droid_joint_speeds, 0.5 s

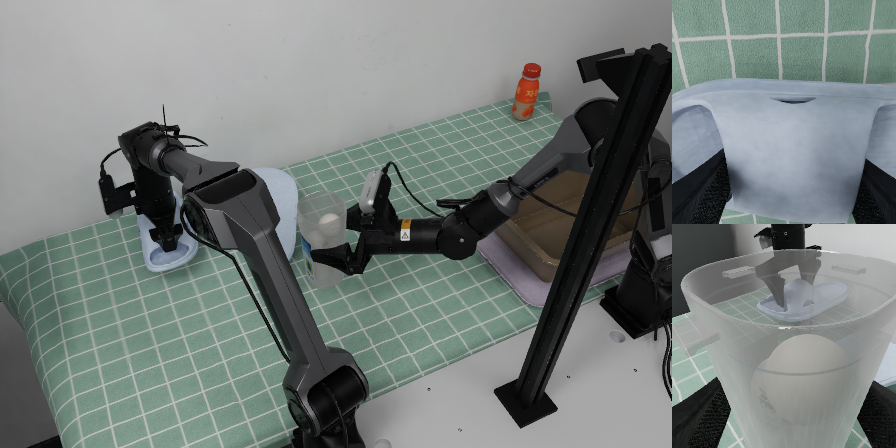R joints 67 116 -61 26 -40 -17, 273 173 142, 62 74 -26, 76 -64 0, 75. L joints 13 131 -110 -4 66 -72, 482 402 73, 14 1 -99, 99 -6 13, 66. Camera -393 477 872, 65 -32 -69, -44 -90 0

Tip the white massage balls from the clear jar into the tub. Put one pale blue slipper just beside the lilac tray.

[-0.01, 0.00, 0.00, 0.01, 0.00, 0.00, 0.66, 0.00, -0.01, -0.03, 0.00, 0.04, 0.00, 0.74]
